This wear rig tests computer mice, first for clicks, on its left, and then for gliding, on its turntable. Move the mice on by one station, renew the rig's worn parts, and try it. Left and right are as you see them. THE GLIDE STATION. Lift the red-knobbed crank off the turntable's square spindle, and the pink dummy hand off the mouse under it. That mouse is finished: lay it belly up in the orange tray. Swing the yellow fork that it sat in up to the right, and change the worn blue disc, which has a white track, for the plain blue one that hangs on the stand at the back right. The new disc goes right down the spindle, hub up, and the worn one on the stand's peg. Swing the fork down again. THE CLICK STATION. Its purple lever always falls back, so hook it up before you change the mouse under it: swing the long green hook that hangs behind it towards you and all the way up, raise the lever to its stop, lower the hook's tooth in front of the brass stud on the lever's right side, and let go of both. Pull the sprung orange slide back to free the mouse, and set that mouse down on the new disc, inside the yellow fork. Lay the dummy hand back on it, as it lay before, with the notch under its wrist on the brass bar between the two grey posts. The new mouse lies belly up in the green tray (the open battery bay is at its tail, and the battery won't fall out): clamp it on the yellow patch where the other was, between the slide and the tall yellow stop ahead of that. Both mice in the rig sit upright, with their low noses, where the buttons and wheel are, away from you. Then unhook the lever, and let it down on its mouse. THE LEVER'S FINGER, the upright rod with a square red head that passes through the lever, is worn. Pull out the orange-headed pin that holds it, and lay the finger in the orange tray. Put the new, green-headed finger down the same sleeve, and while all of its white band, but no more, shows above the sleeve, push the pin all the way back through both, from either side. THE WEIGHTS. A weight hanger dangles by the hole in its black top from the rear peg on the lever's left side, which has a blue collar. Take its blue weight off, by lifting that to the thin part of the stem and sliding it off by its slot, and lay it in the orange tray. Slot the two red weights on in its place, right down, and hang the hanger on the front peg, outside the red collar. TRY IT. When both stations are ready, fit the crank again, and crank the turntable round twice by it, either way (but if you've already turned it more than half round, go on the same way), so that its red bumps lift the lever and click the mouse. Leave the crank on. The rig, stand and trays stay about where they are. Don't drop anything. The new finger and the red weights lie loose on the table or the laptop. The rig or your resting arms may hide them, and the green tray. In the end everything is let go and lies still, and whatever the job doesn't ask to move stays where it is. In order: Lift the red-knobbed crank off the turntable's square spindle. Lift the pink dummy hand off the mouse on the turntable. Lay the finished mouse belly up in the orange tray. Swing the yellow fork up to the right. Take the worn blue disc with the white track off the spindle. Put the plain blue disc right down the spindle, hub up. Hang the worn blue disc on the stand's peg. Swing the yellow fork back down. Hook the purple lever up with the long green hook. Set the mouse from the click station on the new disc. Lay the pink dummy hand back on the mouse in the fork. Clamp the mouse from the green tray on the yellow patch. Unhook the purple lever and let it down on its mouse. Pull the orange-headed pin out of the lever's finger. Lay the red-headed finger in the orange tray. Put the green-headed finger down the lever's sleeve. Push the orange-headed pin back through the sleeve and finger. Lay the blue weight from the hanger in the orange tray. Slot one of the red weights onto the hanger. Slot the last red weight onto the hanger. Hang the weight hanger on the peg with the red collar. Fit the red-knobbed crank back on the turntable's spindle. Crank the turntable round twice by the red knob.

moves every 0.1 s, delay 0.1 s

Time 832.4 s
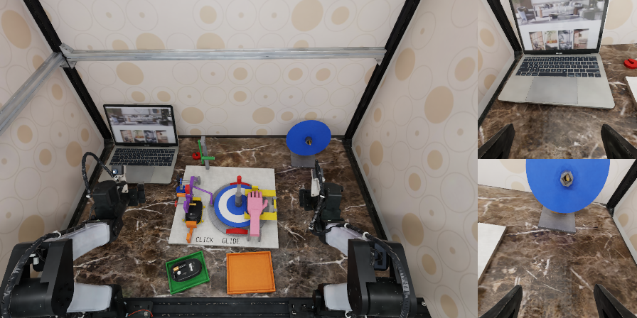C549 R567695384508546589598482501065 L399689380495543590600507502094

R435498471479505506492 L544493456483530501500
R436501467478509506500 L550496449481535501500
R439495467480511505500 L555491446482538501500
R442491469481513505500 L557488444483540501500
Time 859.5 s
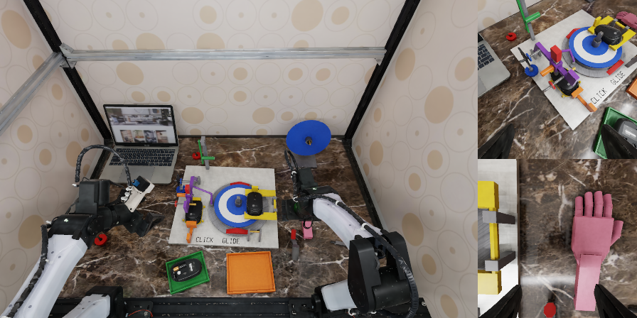C549 R551707358503595532600497500076 L431676347554568550571496429094

R463482512504504502500
R463482513505504502500
R463482513505504501500
R461481513505504501500
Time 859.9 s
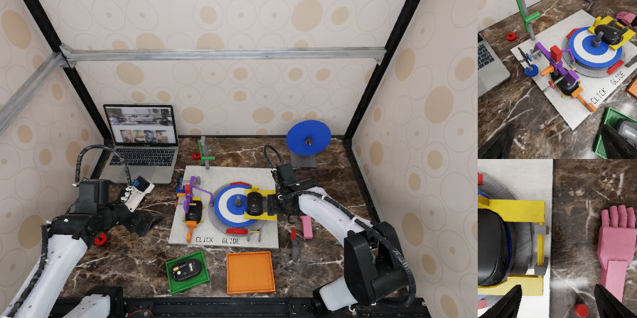C549 R538703361503594535600497499076 L431676347554568550571496429094

R473484510504504501500
R474484510504504502500
R471484510504504501500
R464482512504503501500
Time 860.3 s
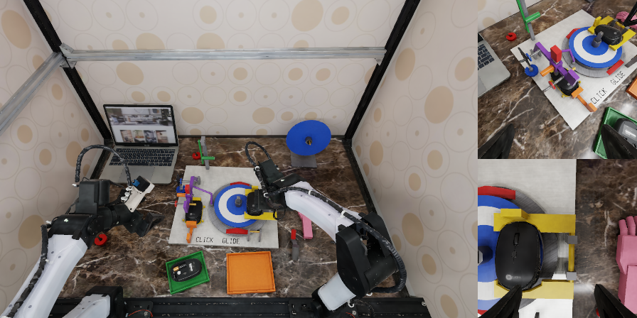C549 R528700365503592539600497498076 L431676347554568550571496429094

R470484510504502501500
R479494508503503501500
R485503506503503501500
R486506505502502501500
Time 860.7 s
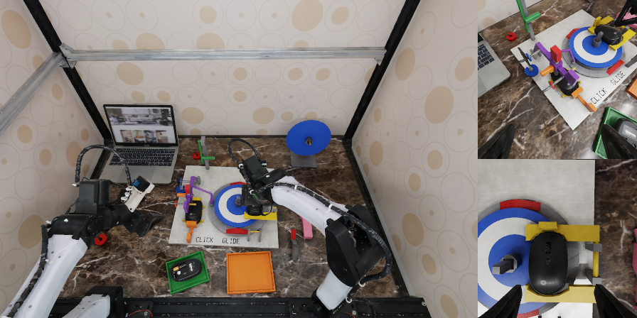C549 R519698368504591541600497498076 L431676347554568550571496429094

R488507505503501502500
R493506506503501502500
R496507506503501502500
R497510503
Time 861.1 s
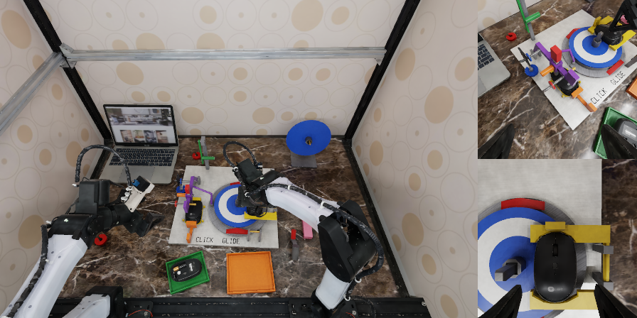C549 R516701369504590543600497497077 L431676347554568550571496429094

R498511502
R498509502
R497508502
R497508502
